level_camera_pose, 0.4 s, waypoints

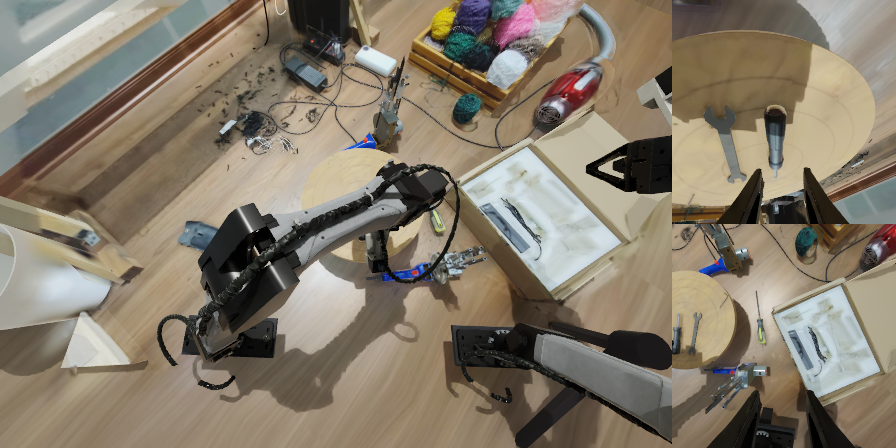R 404 339 197, -5 89 45, 99 0 12, 39. L 55 576 192, -21 95 21, -97 -19 -12, 35. Camera 762, -1 95 31, 100 2 0
R601585299495589545599500512039 L514644298479595521403481488035

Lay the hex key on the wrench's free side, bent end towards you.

R587597308478594527578501562038 L477633300484599502420489441036
